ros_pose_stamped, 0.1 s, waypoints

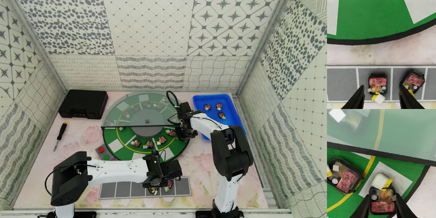R 378 -181 45, 22 6 -97, 24 -97 -1, 36. L 153 -39 49, 25 0 -97, 4 -100 1, 50. Camera -110 -61 874, 63 -1 -77, -1 -100 1
right_pose: {position: {x: 0.3783, y: -0.1813, z: 0.0447}, orientation: {x: -0.986, y: -0.120, z: -0.114, w: 0.017}}
right_gripper: {position: 0.0364}
left_pose: {position: {x: 0.1529, y: -0.0385, z: 0.0489}, orientation: {x: 0.992, y: 0.021, z: 0.124, w: 0.003}}
left_gripper: {position: 0.0502}

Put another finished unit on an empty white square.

right_pose: {position: {x: 0.3679, y: -0.1773, z: 0.0421}, orientation: {x: -0.987, y: -0.100, z: -0.127, w: 0.015}}
right_gripper: {position: 0.0224}
left_pose: {position: {x: 0.1774, y: -0.0277, z: 0.0738}, orientation: {x: 0.991, y: 0.010, z: 0.134, w: -0.008}}
left_gripper: {position: 0.0567}
